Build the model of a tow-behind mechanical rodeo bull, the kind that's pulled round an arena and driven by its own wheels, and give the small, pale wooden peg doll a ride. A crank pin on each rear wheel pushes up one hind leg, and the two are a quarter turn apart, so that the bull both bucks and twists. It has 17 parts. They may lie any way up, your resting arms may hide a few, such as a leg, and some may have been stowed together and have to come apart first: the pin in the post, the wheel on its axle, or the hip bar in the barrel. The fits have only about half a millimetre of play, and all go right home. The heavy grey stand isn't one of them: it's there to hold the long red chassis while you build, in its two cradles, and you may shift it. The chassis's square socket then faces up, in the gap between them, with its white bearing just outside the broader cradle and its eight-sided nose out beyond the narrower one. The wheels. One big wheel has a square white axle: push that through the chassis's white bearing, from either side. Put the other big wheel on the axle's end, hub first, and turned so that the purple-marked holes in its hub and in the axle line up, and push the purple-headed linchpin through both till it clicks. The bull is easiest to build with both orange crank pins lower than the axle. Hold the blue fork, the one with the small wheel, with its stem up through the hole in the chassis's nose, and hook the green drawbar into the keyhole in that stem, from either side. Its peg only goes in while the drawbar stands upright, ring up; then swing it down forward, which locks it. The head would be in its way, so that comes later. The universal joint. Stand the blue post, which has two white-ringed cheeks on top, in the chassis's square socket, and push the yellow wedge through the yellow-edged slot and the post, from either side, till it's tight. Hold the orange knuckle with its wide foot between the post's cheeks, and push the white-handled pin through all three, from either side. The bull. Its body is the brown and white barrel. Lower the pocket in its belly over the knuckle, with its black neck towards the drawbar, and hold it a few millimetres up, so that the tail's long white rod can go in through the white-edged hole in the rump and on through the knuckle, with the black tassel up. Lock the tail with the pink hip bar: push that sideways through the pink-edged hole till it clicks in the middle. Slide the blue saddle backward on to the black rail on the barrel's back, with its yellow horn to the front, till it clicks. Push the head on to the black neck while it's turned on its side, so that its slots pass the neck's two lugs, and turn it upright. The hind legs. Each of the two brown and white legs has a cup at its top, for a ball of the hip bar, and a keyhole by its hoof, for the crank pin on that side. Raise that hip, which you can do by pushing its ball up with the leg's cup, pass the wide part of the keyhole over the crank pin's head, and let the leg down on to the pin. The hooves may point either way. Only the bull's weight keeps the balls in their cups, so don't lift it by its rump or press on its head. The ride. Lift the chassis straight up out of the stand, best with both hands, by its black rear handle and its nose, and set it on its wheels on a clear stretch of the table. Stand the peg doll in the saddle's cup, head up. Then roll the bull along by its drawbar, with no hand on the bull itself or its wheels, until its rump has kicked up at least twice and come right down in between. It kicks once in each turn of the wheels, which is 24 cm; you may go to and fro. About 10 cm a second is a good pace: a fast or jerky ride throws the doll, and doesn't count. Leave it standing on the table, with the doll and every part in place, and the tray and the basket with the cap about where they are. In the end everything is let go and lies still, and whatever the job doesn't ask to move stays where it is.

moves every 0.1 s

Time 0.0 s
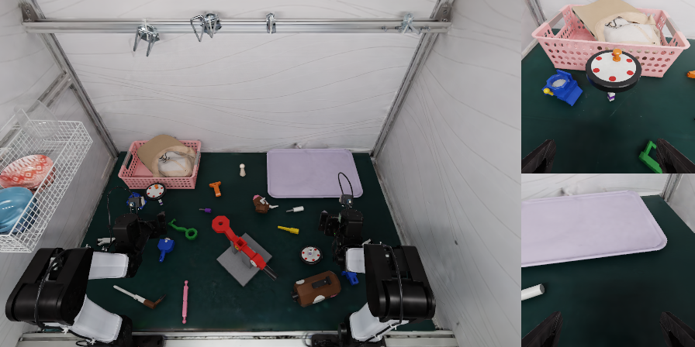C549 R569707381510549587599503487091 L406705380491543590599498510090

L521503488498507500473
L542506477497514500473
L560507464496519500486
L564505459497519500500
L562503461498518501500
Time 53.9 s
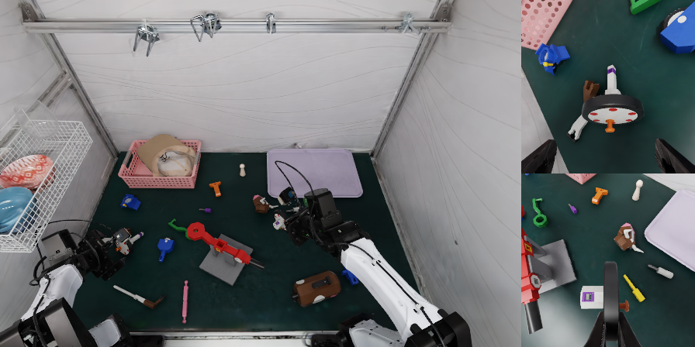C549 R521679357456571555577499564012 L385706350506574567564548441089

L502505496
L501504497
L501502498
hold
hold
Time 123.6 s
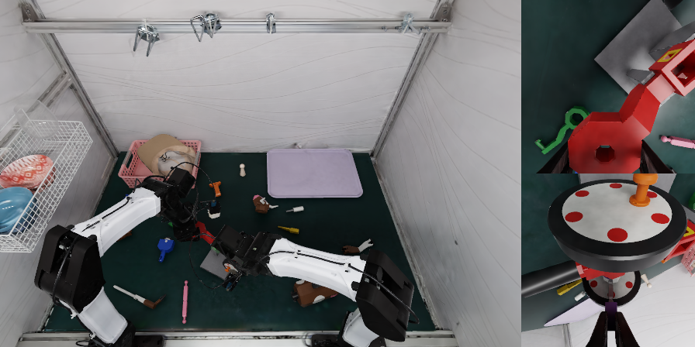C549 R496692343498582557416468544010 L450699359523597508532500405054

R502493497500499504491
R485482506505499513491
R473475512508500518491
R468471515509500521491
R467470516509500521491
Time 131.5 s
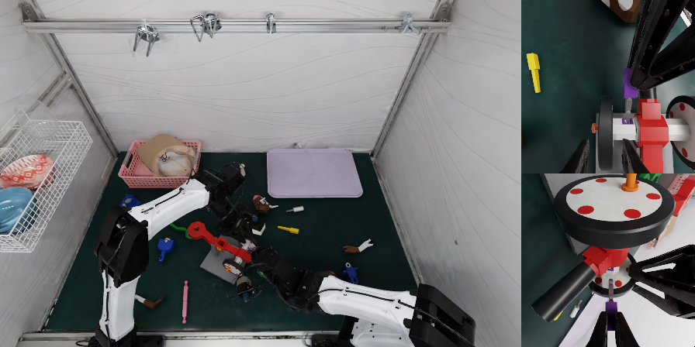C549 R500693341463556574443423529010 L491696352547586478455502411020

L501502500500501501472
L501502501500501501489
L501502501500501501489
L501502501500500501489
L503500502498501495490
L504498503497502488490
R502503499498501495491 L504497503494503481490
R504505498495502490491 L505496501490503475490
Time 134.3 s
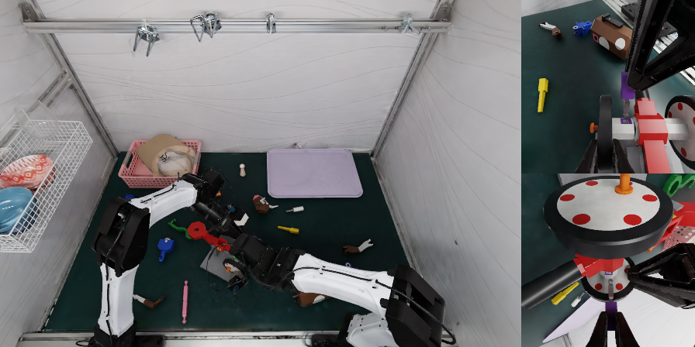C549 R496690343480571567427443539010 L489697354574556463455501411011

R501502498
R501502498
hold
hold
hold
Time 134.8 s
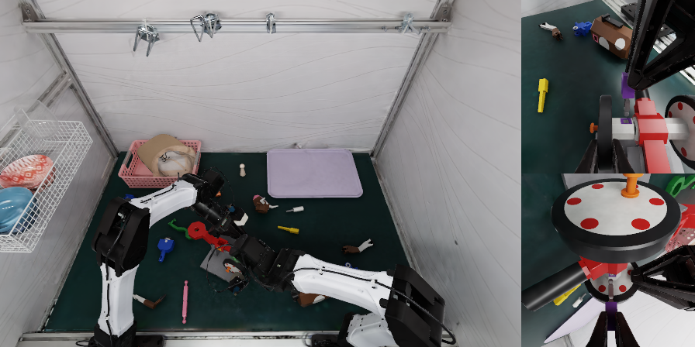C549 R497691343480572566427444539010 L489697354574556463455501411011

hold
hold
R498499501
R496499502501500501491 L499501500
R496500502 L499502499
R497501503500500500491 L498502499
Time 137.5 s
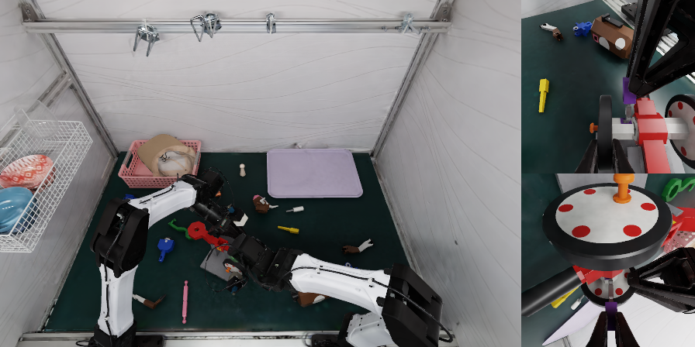C549 R495691343479572566427443539010 L489697353575556464455502411011

R502502499 L497501495
R502502499500500500491 L497501495
R502502499 L498501496
R503502499 L498501495496500502490
R503502499 L498501497497500501490
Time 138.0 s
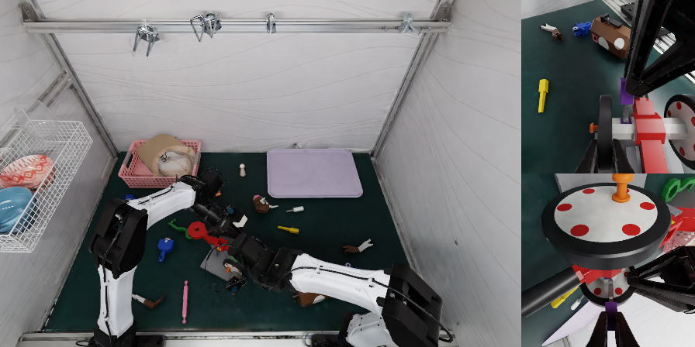C549 R495691343479572566427443539010 L488697353575556464455503411011

R503502499 L499501497497500501490
R503502499 L499501497
R503502499 L499501497497500501490
R502502499 L498501497
L499501497497500501490
L499501497
R500498500 L499501497
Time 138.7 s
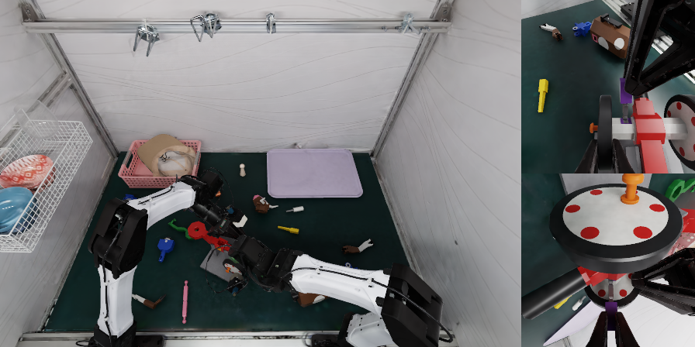C549 R496693342479572566427444539010 L488697353575556464455503411011

R500498500 L499501498
L499501498
L499501498
L499501498
L498502498
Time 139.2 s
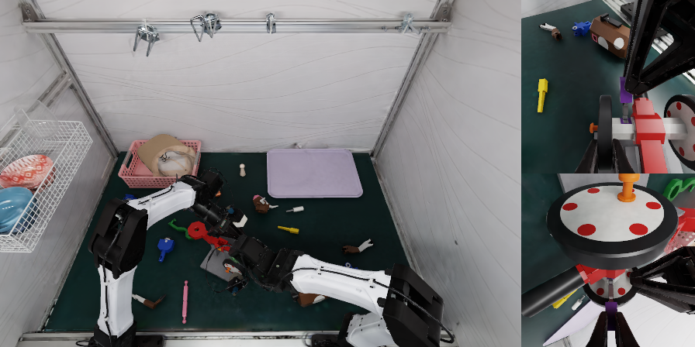C549 R496692343479572566427443539010 L488697353574556464455502411011

L498502498
L498502498
R499500501 L498502498
R499500501501501500491 L499501498
R498501501 L499501498
R498502501 L499501498
R499503501 L499501498
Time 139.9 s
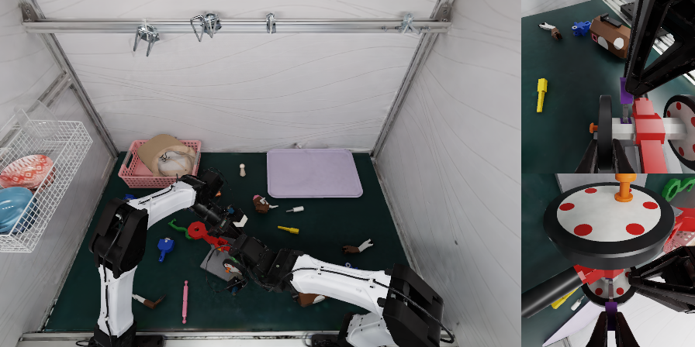C549 R495692343479572566428443538010 L488697353574556463455502411011

R499504502 L499501498
R499505502 L499501498
R498506502 L499501498
R500507501 L499501498
R501508501 L499501498
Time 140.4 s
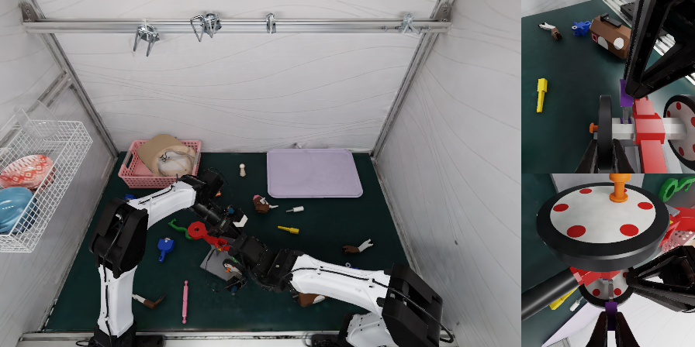C549 R495692343478571567428442538010 L488697353574556463455502411011

R502507500 L499501498
R501506501 L499501498
R501506501 L499501498
R501506501 L499501498
R501506500 L499501498
R501506500 L499501498
R500506500 L499501498
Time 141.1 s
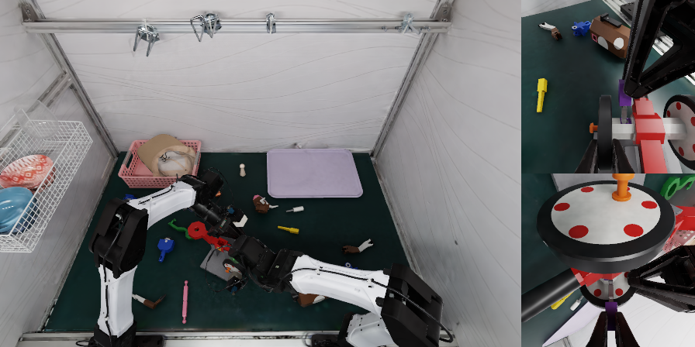C549 R495692343479570568428442538010 L488697353574556463455502411011

R500505500 L499501498
R500505500 L499501498
R500505499 L499501498
R500505499 L499501498
R500505499 L499501498
R500505499 L500501498
R500505498 L499501498
R500505499 L499501498
R500505499 L499501498
R501505498 L500501498
R502505497 L500501498
R502505496 L500501498
R502505496 L500501498
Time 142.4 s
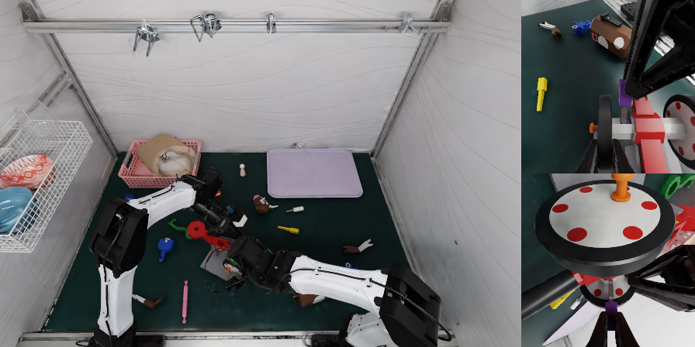C549 R495692343479570568428441538010 L488698353574556463455501411012

R502505496 L500501498
R503506496 L500500498
R502506496 L500500498
R502506497 L500500498
R501506497497498499491 L500501498
R500507497497498499491 L500501498
R501507499497499498491 L500500498
R502508500497499498491 L500500498
R502508500497499498491 L500500498
R502508499497499498491 L500500498
R502508499497499498491 L500500498
R502508499497499498491 L500501498
R502508499497499498491 L500500498
R502508499497499498491 L500500498
R502508499497499498491 L500500498
R502508499497499498491 L500500498
R502508499497499498491 L500500498
R502508499497499498491 L500500498
R502508499497499498491 L500500498
R502508499497499498491 L500500498
R502508499497499498491 L500500498
R503508497497499498491 L500500498
R503508495497500498491 L500500498
R503508494497500498491 L500500498
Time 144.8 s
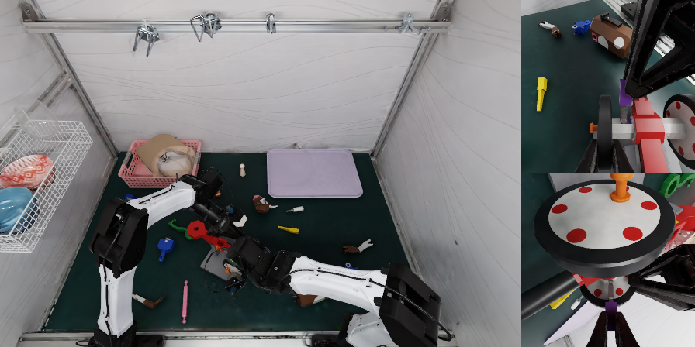C549 R495692343479569569429441538010 L488698353574556463455501411012

R503508493497499498491 L500500498
R503508493498499498491 L500500498
R503508493498499498491 L500500498
R503508493497499498491 L500500498
R502508493497498498491 L500500498
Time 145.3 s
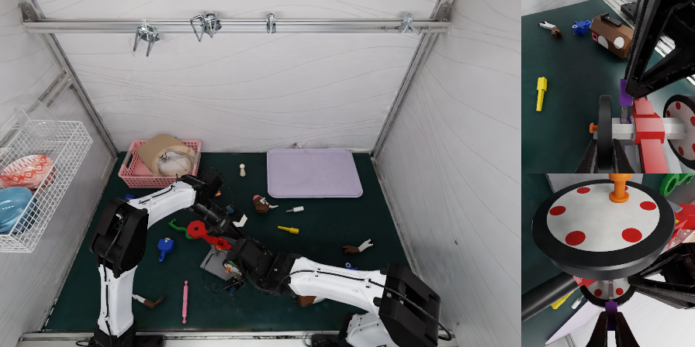C549 R495692343480569570430440539010 L488698353574556463455501411012

R501508494496497497491 L500500498
R500508494496497497491 L500500498
R500508496496497497491 L500500498
R500508498496497497491 L500500498
R500508498496497497491 L500500498
R500508497496497497491 L500500498
R500508497496498497491 L500500498
R500509497496498497491 L500500498
R500508497496497497491 L500500498
R500508497496497497491 L500500498
R500508497496497497491 L500500498
R500508497496497497491 L500500498
R500508497496497497491 L500500498
R500508497496497497491 L500500498
R500508497496497497491 L500500498
R500508497496498497491 L500500498
R500508497496497497491 L500500498
R500508497496497497491 L500500498
R500508497496497497491 L500500498
R502506496495497496491 L500500498
R503505496495497495491 L500500498
R505502495495497496491 L500500498
R506500495495497496491 L500500498
R507496496497498497491 L500500498
R508493496498499497491 L500500498
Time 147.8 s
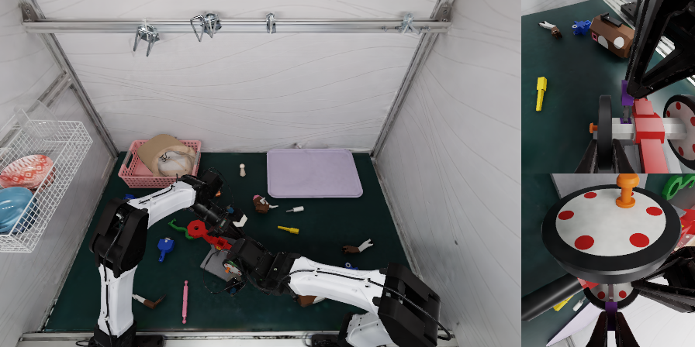C549 R495693342480570568429441539010 L488698353574556463455501411012

R505492498499498498491 L500500498
R502492499499498499491 L500500498
R502493499 L500500498
R501494500 L500500498
R503496499 L500500498
R504497499498498498491 L500500498
R504497498499498497491 L500500498
R504497498499498497491 L500500498
R504497498499498497491 L500500498
R503497498499498497491 L500500498
R503497498499498497491 L500500498
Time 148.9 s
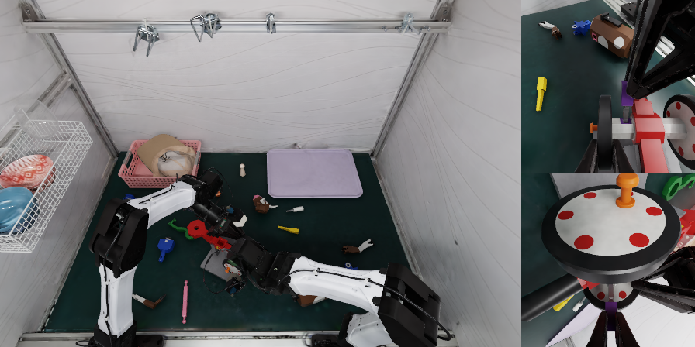C549 R495693343479570568429441539010 L488698353574556463455501411012

R503496498 L500500498
R503496499
R503496499 L500500498
R502497499
R501498500
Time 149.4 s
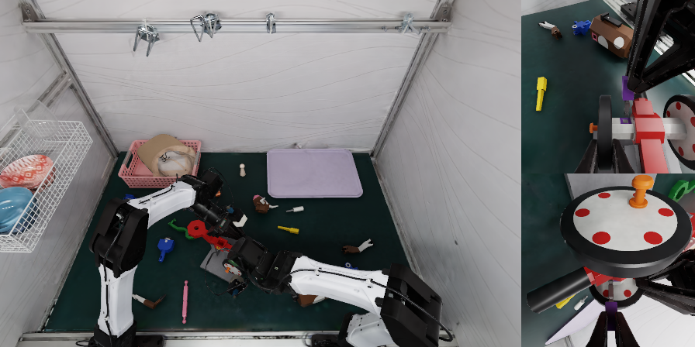C549 R497694341481573566426446539010 L488698353574556463455501411012

R499497501
R494493504502501505491 L500500498
R493492505502501505491
R493492505503501505491
R493492504503501505491 L500500498
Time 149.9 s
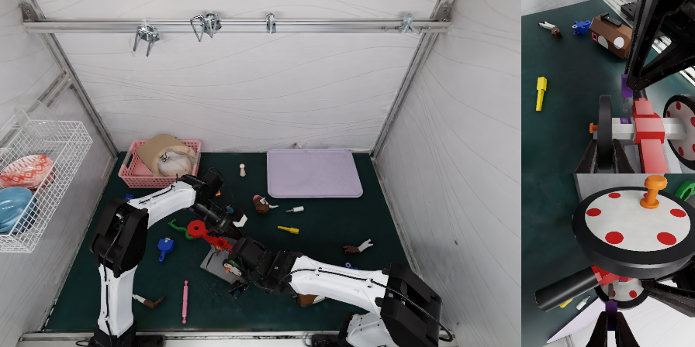C549 R497694341482573565426446540010 L488698353574556463455501411012

R495493503502501504491
R497495502
R498496501 L500500498
R499497501 L500500498
R499498501
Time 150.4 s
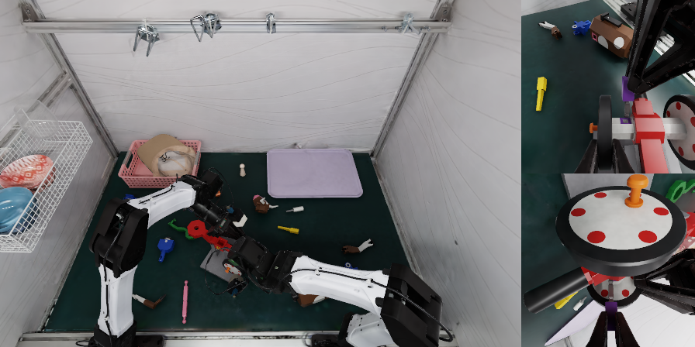C549 R496693342480572566427444539010 L488698353574556463455501411012

L500500498
L500500498
L500500498
L500500498
L500500498
R500500500 L500500498
R499500501 L500500498
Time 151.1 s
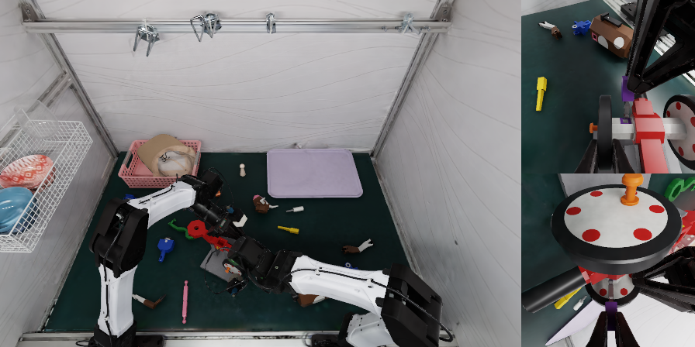C549 R495693342480572567428443539010 L488698353574556463455501411012

R498500501 L500500498
R498501501
R499503501 L500500498
R499505501 L500500498
R500506500 L500500498
R500507500
R501507500
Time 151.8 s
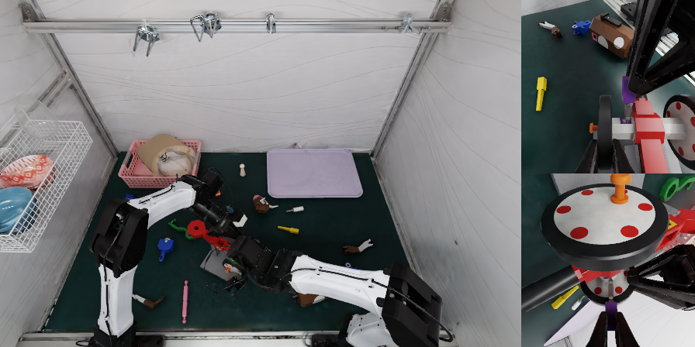C549 R495692342479571567429442539010 L488698353574556463455501411012

R501508500 L500500498
R501508500 L500500498
R501508500 L500500498
R502508500 L500500498
R502508500 L500500498
R502508499
R502508499
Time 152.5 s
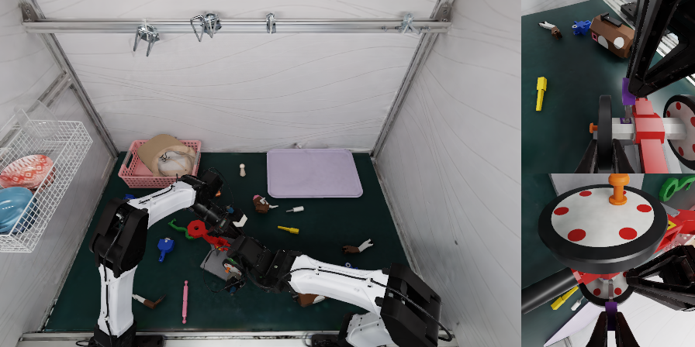C549 R494692343479571567429442539010 L488698353574556463455501411012

R502507499
R502505499
R502504499
R502504499 L500500498
R502504499 L500500498
R502504499 L500500498
R502504499
R502504499
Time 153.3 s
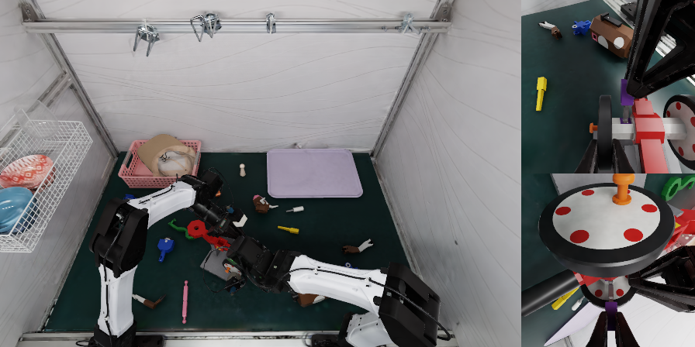C549 R495692343480571567428442539010 L488698353574556463455501411012

R501504498 L500500498
L500500498
L500500498
R499500500 L500500498
R497501500 L500499498
R497501500 L500499498
R497502501 L500499498
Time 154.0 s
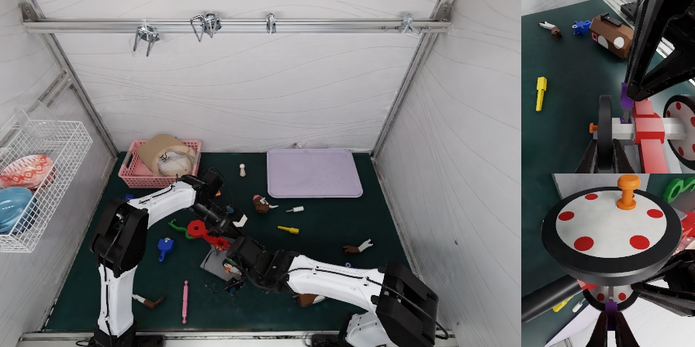C549 R494694343480572567428443539010 L488698353574556463455501411012

R498501501 L500499498
R498501501 L500498498
R498501501500500500491 L500498499
R498502501 L500498499
R498502501 L500498499
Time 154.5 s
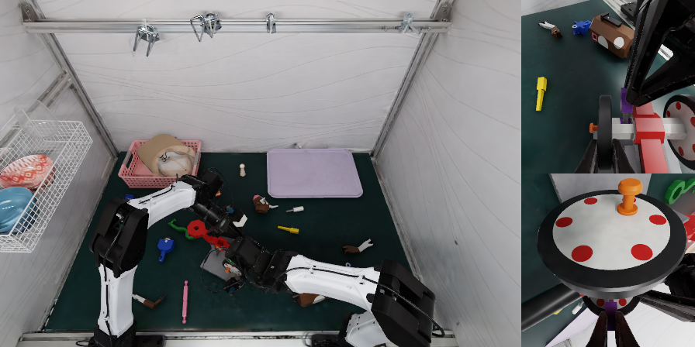C549 R494695343480572567428443539010 L488698353574556463455501411012

R497502501 L500498499
R499502501 L501498499
R500502500 L501498499
L501498499
L501498499
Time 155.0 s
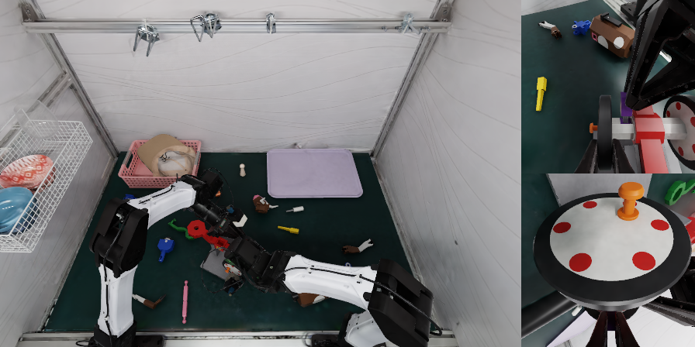C549 R493696343479572567428443539010 L488698353574556463455501411012

L501498499
L501498499
L500498500
L500498500
L500498499
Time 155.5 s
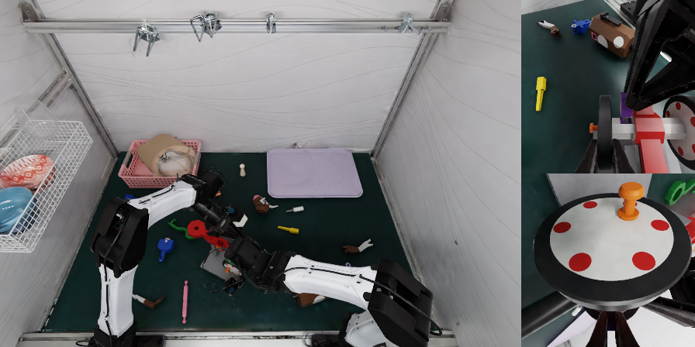C549 R493696343479571567428443539010 L488698353574557463455501411012

L500498499
L500498500
L500498499
L500498500
L500498500
L500498499
R499501500 L500498500
R498501501 L500498499
R497503502 L500498499
R496504502 L500498499
R496505502 L500497499
R496505502 L500497499
R495506501 L500496499
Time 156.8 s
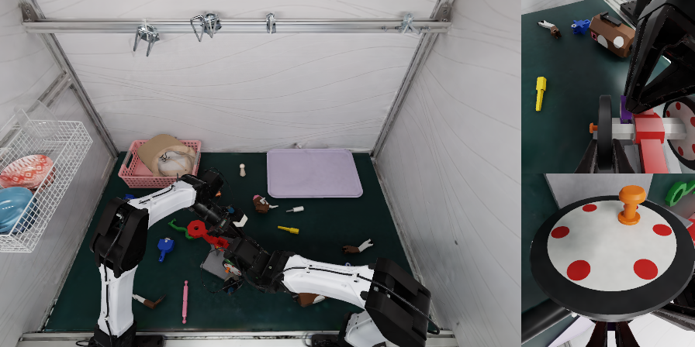C549 R493697344479572567428443539010 L488698353574557463455501411012

R494507500 L500495499
R495507499 L500496499
R496507498500499499491 L501496499
R500505499 L501497501501500499490
R503503500499499498491 L502498502
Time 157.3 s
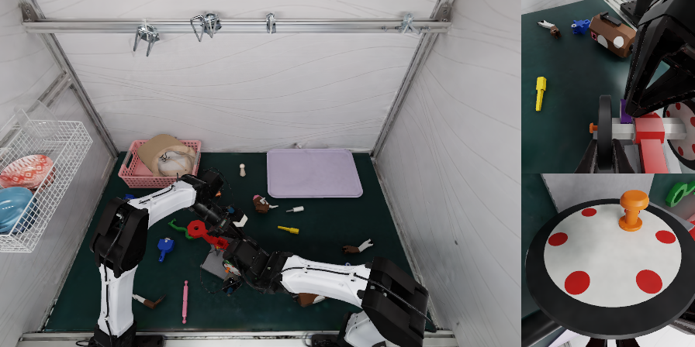C549 R492697344480571567428442539010 L488698353574557463455501411012

R502502500 L501498501
R500501500499500499491 L501497500
L501497500
L501498500
L501498500
L501498500
L501498500
L501498500
L501498500
L501498500
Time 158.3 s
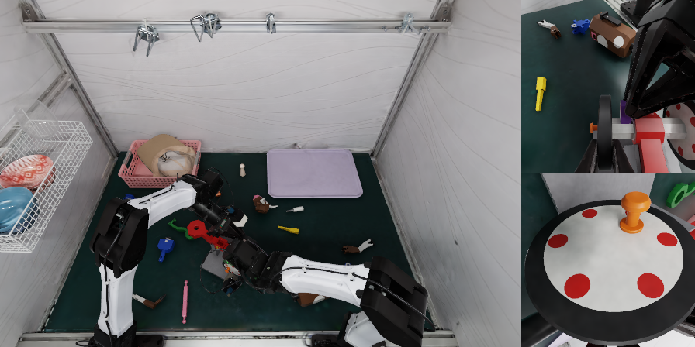C549 R492698344480571567428443539010 L488698353574557463455501411012

L501498500
L501498500
L501498500
L501498500
L501498500
L501498500500500499515
L501498500500500499515
L501498501501500499513
